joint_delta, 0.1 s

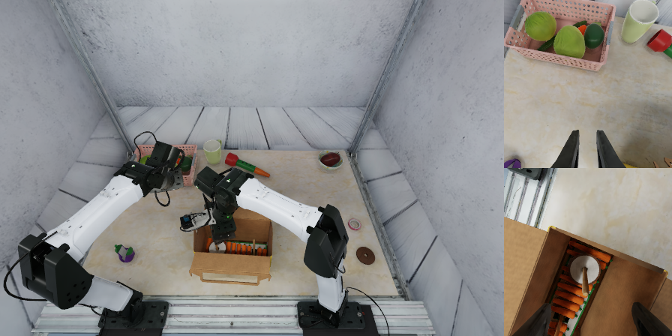R joints 56 108 103 -71 -14 -53, 198 57 191, -7 32 -94, 94 33 4, 76. L joints -23 83 78 -51 -21 -29, 360 220 238, 61 14 -78, 23 -97 0, 18. Camera -145 -56 875, 66 0 -75, 0 -100 1

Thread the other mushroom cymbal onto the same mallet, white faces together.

R494508589408496493501 L500500500500500500499
